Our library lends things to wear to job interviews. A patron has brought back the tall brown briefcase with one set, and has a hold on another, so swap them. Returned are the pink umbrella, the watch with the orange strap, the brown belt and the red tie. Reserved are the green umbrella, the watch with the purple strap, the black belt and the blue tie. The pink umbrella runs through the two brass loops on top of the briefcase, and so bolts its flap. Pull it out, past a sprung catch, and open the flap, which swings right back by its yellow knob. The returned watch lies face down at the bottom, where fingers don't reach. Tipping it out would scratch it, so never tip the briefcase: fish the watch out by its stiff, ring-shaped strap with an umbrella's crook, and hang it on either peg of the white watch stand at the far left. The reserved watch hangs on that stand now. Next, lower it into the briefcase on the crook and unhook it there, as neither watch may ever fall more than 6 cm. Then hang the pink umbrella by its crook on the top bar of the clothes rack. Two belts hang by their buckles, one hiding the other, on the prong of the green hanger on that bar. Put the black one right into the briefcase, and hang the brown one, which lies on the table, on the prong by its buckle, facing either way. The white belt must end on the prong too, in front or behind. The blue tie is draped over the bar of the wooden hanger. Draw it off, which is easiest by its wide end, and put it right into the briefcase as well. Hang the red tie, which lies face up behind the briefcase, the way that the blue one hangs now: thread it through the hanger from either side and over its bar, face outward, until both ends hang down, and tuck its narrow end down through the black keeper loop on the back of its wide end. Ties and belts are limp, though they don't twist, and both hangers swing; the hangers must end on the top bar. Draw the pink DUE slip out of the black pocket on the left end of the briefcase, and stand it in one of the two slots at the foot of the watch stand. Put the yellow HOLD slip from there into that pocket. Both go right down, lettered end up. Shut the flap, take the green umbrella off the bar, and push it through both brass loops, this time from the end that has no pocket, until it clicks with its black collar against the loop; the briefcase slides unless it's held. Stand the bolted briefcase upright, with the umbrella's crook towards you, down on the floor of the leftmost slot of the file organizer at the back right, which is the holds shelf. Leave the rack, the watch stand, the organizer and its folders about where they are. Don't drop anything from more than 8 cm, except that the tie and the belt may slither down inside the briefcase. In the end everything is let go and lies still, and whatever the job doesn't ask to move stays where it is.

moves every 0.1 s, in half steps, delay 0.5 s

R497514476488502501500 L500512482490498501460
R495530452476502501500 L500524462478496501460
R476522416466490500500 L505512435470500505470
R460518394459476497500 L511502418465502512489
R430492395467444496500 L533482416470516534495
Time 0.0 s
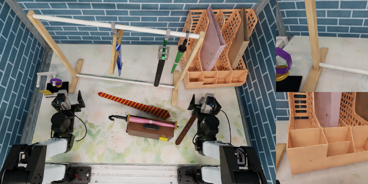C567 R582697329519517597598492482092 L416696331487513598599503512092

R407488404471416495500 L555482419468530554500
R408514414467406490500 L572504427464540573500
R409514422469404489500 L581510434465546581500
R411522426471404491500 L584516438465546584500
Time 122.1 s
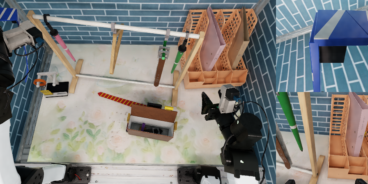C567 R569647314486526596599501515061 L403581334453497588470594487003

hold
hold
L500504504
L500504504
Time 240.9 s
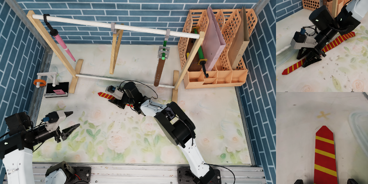C567 R460727338418550526531501595045 L437673292576536554557501418060

R500502504500502500477
R502476502
R504450502
R526436499496504500490
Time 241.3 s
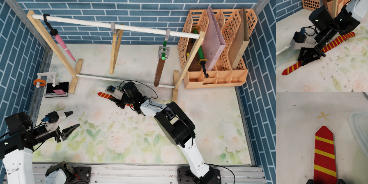C567 R460727338417550526531501595024 L437673292576536554557501418060

R546420499492508503490
R563390503501510512490 L497480527519502504470
R576370511510514521490 L494458551535504508470
R586370512513516523490 L492426587562508517485
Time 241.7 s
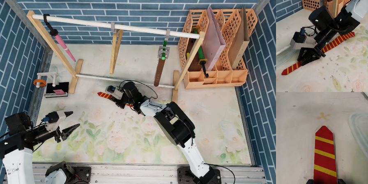C567 R460727338417550526531501595024 L437673292576536554557501418060

R586372510513514525490 L491396612585512524500
R579374505511514523490 L493384630585508522500
R577376501511514523490 L493382636576504517500
R575372502512520521490 L507394632531494488500
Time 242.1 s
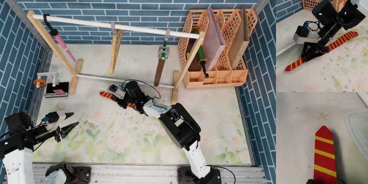C567 R467719337419550529535503594024 L437672294576535555556506417030

R577370505512526519490 L518404627490484463500
R571370504512530515490 L529418609458480446500
R569374502508532513490 L529432595440476436500
R566378498506532513490 L527442579432476435500
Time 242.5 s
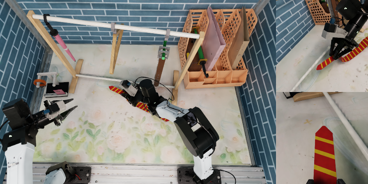C567 R480708339419545537543503590024 L436663309577525559550534420030

R566386494503532512490 L526450571428476436500
R562376499508532513490 L528452567428476436500
R559364501510530515490 L528454567428476436500
R540370499510526515490 L528456567428476434500
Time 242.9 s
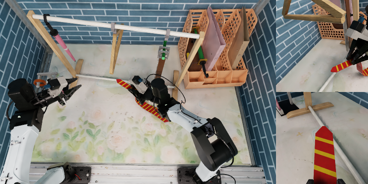C567 R490692339421537549553502585024 L442654326580516558555520419030

R522374501510522513490 L526456568428476434500
R503394512507516509490 L526454568428476436500
R492414519505514507490 L528452567430478435500
R486424516505508506490 L527458563433478441500
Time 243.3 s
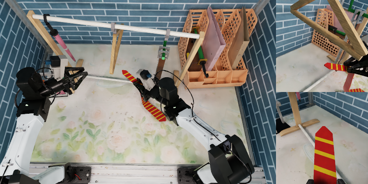C567 R498672339427529562565502576024 L449649337580514558559466427030

R487438514505506506490 L527468557436480447500
R493454505507502505490 L519468542457486463500
R498460496509500505490 L511466527477490474500
R501466494509498505490 L500472516492492485500
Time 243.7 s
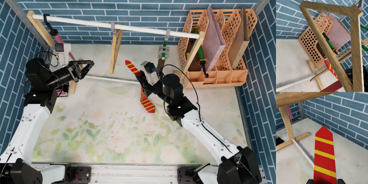C567 R500659341431524569571502570024 L454646344580513558548429450030

R504466496509500505490 L496478515499492492500
R504466496509500505490 L496480515504492496500
R504466496509500505490 L496480515506492497500
R504466496509500505490 L496480515508494499500
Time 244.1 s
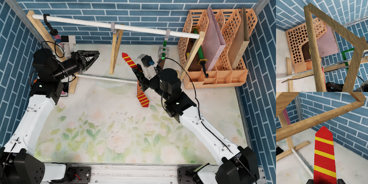C567 R497652343432521570572501569024 L460643351580512558531408476030

R504466496509500505490 L496480515508494499500
R504466496509500505490 L497482512508494499500
R504466496509500505490 L497486508508496499500
R504468496506500503490 L498490504
